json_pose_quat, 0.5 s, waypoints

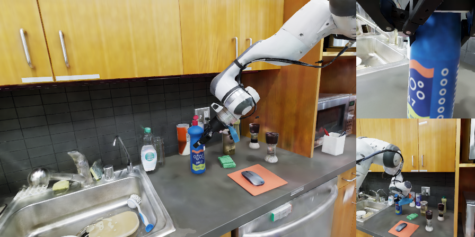R 666 207 146, 41 64 -65, 84 -55 0, 53. Camera -21 575 441, 90 -38 -21, -40 -91 -8
{"arm": {"position": [0.666, 0.207, 0.146], "rotation": [0.200, -0.800, -0.431, -0.365], "gripper": 0.053}}

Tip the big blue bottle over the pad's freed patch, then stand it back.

{"arm": {"position": [0.672, 0.204, 0.146], "rotation": [0.195, -0.806, -0.420, -0.369], "gripper": 0.012}}
